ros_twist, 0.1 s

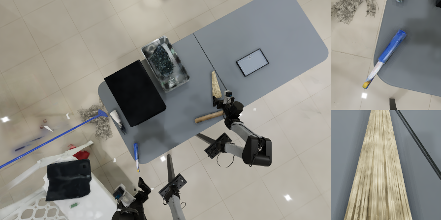R 274 -483 43, 68 -45 -58, -55 -84 1, 94. L 277 278 319, 48 1 -88, 1 -100 0, 95. Camera 439 -65 960, 3 -4 -100, -66 -75 1

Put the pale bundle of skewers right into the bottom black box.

right_twist: {linear: {x: 0.039, y: -0.025, z: -0.107}, angular: {x: 0.09, y: 0.08, z: 0.01}}
right_gripper: {position: 0.095}
left_twist: {linear: {x: 0.000, y: 0.000, z: 0.000}, angular: {x: 0.00, y: 0.00, z: 0.00}}
left_gripper: {position: 0.095}
